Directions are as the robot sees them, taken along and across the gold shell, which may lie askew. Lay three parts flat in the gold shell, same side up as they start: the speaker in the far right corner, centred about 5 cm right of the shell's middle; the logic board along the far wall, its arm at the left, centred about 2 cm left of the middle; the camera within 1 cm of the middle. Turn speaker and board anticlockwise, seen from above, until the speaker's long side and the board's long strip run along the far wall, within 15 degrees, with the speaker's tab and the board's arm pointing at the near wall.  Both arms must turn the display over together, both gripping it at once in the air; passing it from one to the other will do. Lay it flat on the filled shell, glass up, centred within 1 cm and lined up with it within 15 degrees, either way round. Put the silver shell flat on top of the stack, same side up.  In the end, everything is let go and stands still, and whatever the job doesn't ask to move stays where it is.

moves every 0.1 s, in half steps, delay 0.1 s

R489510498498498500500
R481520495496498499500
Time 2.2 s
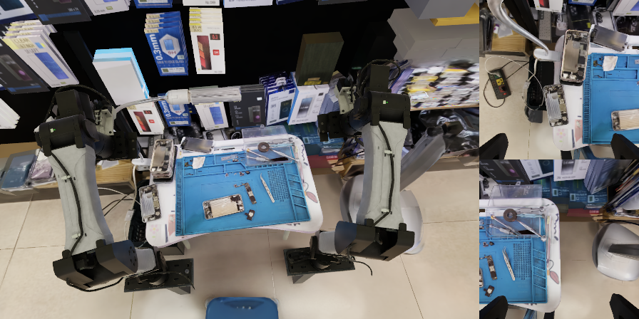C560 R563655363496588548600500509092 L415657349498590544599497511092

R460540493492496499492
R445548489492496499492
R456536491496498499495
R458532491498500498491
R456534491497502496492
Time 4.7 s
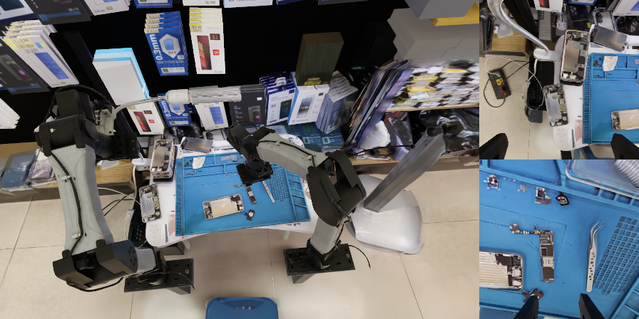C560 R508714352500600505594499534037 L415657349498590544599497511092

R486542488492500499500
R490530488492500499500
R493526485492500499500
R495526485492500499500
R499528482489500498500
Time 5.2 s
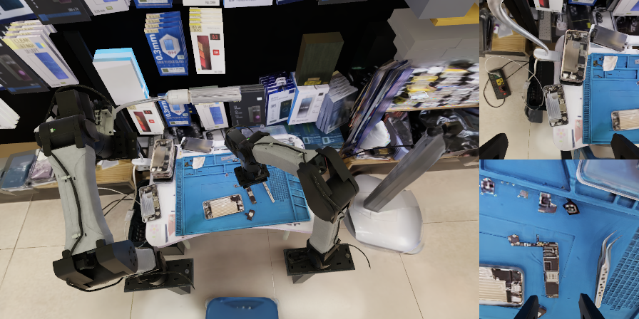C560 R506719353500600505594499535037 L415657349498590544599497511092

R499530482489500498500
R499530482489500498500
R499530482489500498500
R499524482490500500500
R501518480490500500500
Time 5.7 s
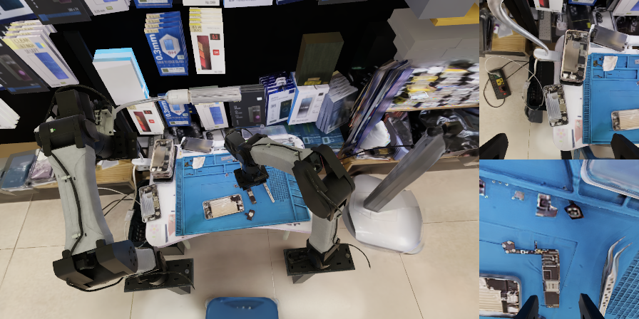C560 R506723353500600504594498535037 L415657349498590544599497511092

R501512480490500500500
R501510482490500500500
R501508482490500500500
R501508482492500499500
R503508483491500497500
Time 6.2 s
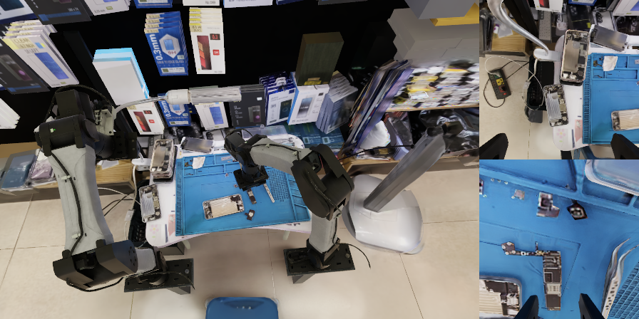C560 R505724352500600503594499535037 L415657349498590544599497511092

R504506485493500497500
R504504487495500497500
R504502489
R505500491
R505498495
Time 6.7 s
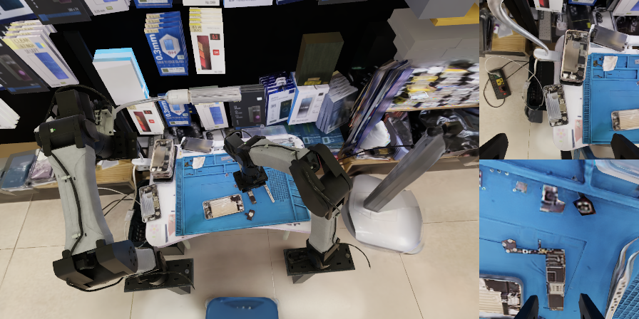C560 R505725351500600501594500535037 L415657349498590544599497511092

R505498495
R504498497
hold
hold
hold
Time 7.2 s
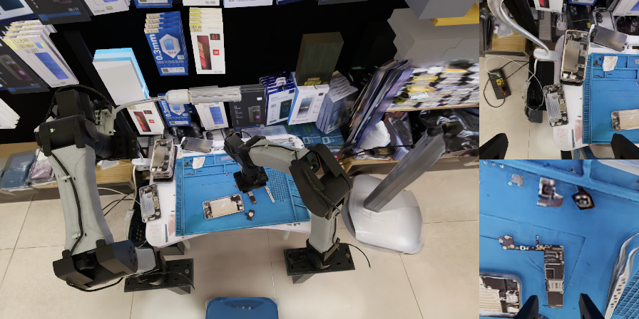C560 R506725350501600500594499535037 L415657349498590544599497511092

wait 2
R496506503
R494512503
R492518503
R493524505
R493524507
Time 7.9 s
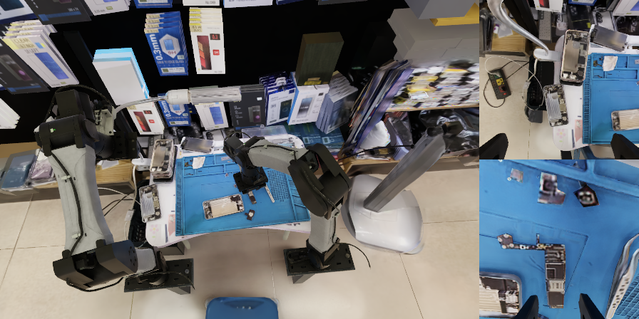C560 R506726349502600499594499535037 L415657349498590544599497511092

R491524510
R490524512505500505500
R490524514505500505500
R490518514505500505500
R488512514505500505500
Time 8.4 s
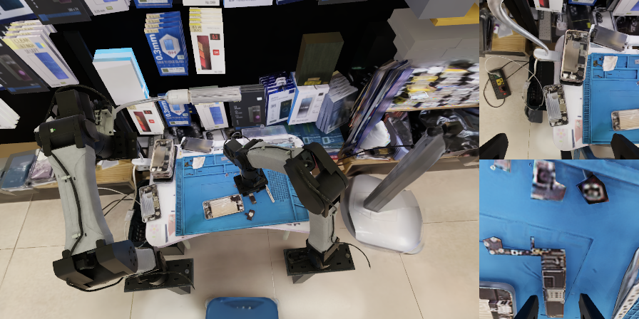C560 R506729349503600497594498535037 L415657349498590544599497511092

R488508514505500505500
R490508514505500505500
R490508514505500505500
R490506514505500505500
R492506512505500505500
R495504507
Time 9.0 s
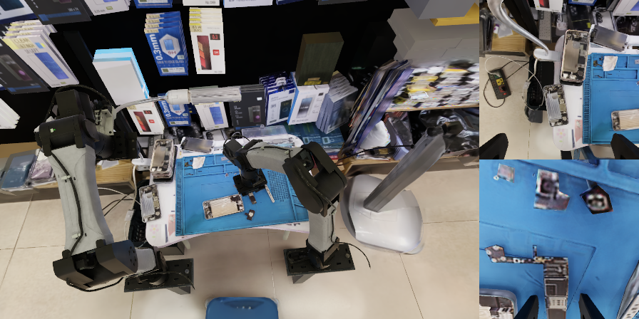C560 R505730350502600499594499535037 L415657349498590544599497511092

R499502504
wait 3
R500502498
R500504498
R500504498500500500474
R500504500500500500475
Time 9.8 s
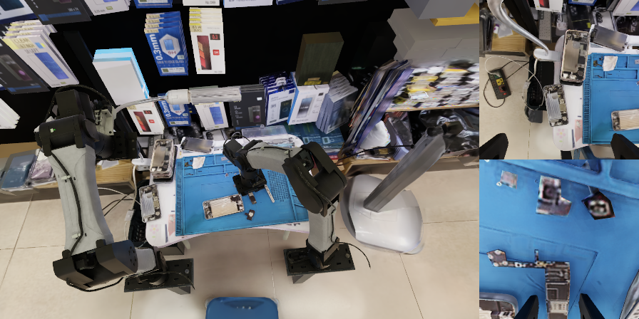C560 R505731350501600500594499535031 L415657349498590544599497511092

R500504498498500500487
R500504498498500500493
R498504498498500500493
R498504498498500500493
R498488498
R498472498
R493448497500490502490
R489422498500480502490
R483422497500466500490
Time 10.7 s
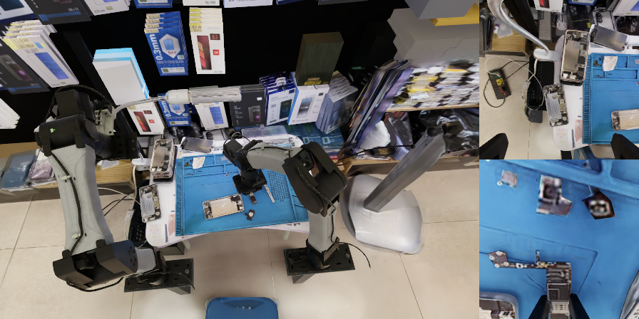C560 R505730350501600499593499536019 L415657349498590544599497511092

R477426496502454502490
R476444488502446500490
R475456482502442498490
R471460485502442500490
R467466487502440500490
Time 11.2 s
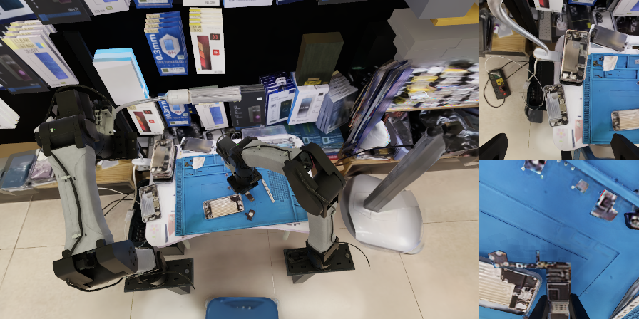C560 R500725349500600499581500559019 L415657349498590544599497511092

R468470489502440498490
R466476490502440498490
R467482487501440496490
R469484487501440496490
R468482489501440496490
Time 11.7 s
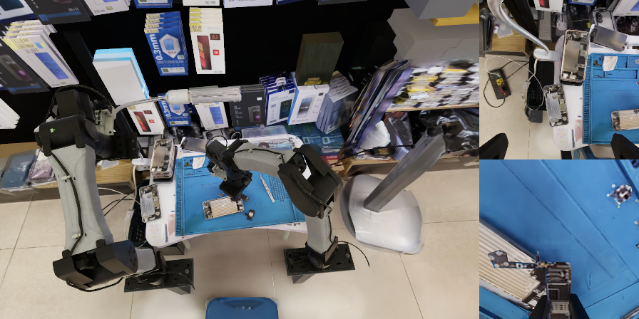C560 R492724346499600500555501583019 L415657349498590544599497511092

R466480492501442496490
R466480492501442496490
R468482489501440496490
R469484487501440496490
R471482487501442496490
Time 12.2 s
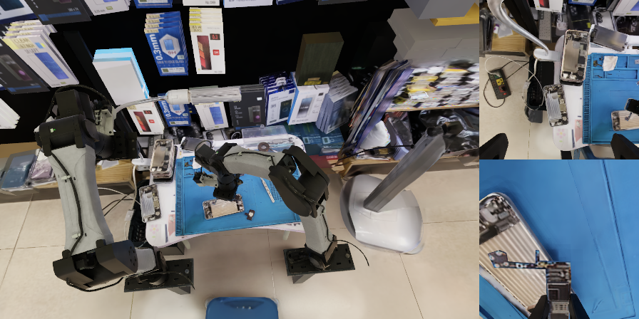C560 R484725344499600500520500598019 L415657349498590544599497511092

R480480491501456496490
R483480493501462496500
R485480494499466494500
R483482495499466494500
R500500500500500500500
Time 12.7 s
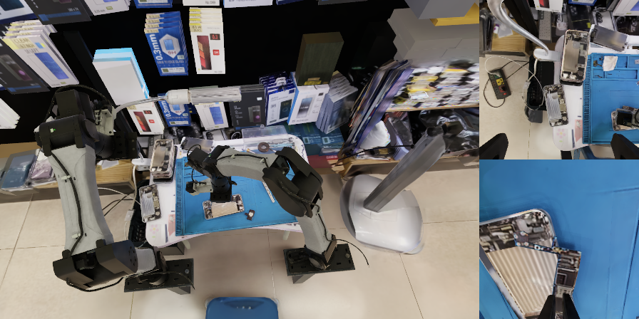C560 R480726343499600500497500600008 L415658349498590544599497511092

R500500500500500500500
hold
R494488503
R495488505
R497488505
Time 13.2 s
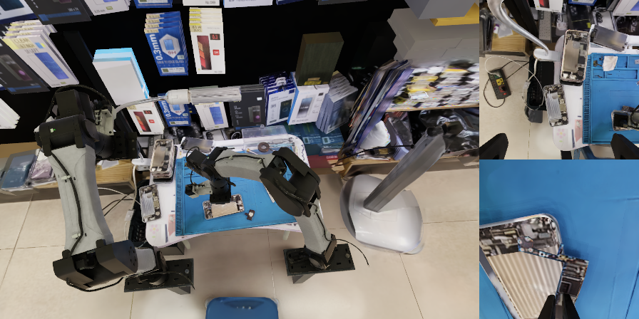C560 R480727342499600499496501600008 L415658349498590544599497511092

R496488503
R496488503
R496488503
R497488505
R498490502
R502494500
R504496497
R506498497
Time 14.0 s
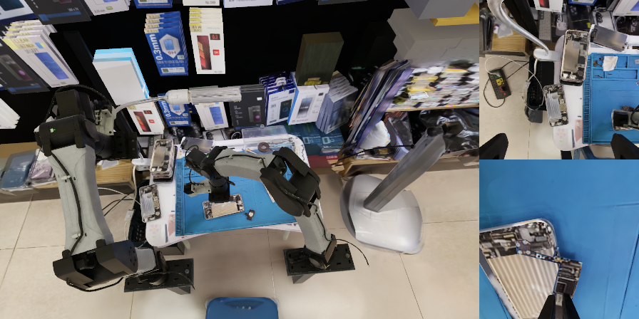C560 R479726343498600500496500600008 L415658349498590544599497511092

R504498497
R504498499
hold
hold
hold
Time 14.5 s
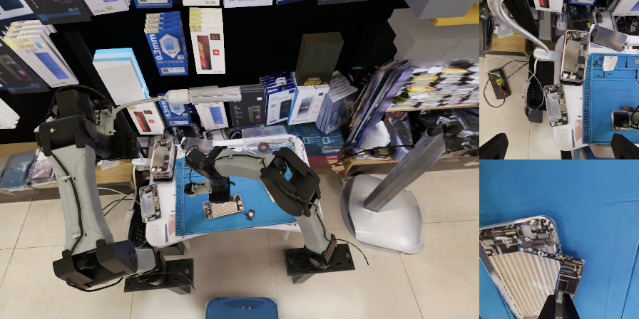C560 R479726342499600499496501600008 L415658349498590544599497511092

hold
R497492505500508500518
R495484507502516498518
R490484512502524498524
R492492514501530496515
R500504510499526494508
